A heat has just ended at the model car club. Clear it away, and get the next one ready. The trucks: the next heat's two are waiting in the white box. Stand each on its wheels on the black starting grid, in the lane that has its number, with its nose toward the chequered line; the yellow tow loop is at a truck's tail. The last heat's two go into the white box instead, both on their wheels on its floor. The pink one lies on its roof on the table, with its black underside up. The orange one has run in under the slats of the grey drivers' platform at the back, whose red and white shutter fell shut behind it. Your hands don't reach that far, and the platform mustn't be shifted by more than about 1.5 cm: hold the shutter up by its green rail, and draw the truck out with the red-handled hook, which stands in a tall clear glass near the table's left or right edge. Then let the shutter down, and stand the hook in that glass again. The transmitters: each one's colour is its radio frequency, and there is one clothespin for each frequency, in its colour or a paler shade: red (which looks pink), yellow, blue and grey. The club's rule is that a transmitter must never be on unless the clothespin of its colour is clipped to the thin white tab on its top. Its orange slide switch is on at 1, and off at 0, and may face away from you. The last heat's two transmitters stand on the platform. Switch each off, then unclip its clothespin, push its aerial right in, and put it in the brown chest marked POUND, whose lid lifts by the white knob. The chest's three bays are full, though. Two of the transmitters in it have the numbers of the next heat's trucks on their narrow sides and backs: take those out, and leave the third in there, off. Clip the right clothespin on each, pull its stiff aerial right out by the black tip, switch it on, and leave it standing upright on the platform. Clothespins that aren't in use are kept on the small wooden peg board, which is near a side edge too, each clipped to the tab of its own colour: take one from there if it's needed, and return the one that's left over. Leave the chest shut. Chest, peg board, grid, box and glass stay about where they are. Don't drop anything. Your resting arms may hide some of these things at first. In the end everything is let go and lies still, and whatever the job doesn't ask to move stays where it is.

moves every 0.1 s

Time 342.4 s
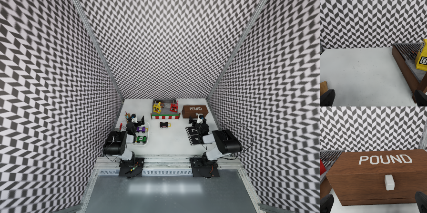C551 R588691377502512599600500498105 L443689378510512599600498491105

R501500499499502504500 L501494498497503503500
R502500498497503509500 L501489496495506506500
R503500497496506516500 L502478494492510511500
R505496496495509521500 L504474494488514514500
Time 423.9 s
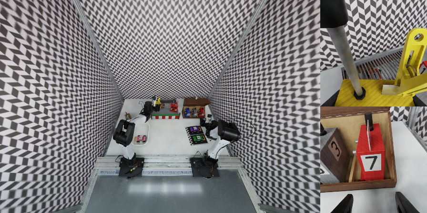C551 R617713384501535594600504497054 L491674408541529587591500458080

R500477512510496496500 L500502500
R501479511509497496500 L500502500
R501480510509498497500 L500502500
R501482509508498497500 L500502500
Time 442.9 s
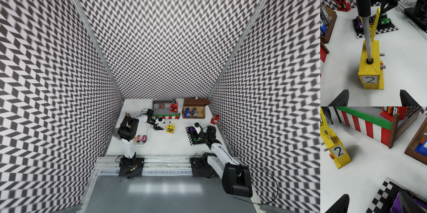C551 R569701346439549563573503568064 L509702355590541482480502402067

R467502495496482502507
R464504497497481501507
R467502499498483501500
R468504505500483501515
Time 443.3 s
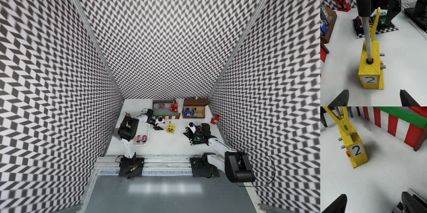C551 R559704345430552548560508579073 L509702355590541482480502402067

R469506510501483502515
R467509512500482502508
R471508512501484502521
R476504510502487503521
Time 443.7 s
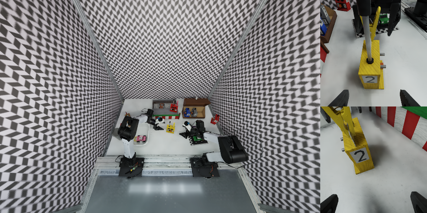C551 R550710350423553536548510587099 L509702355590541482480502402067

R480503508502489503512
R483504505501490502500
R486503503500492502500
R488501502500493502500
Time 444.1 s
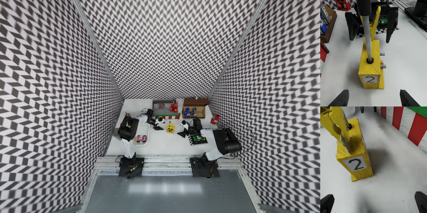C551 R546712353421552531541509591105 L509702355590541483480502402067

R489501500499493502500
R490502499499494502500
R490503498498494502500
R490503497498494502500
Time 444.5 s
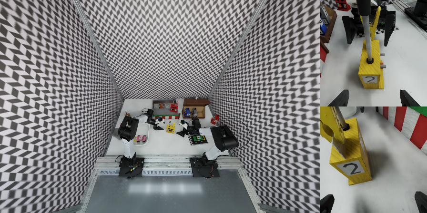C551 R544714355419552528538509592105 L509702355590541483480502402067

R491501497498494502500
R493499496498495502500
R495498494498496502500
R496498493497497501500
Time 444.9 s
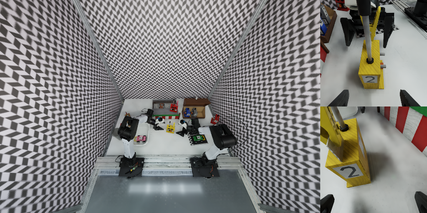C551 R543714356419552527536508593105 L509702355590541483480502402067

R496499493497497501500
R496499493497497501500
R497499493497498501500
R498500494497499501500
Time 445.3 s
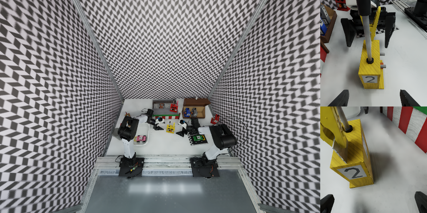C551 R542714355418551525534510594105 L509702355590541483480502402067

R499500496
R500499498
hold
hold
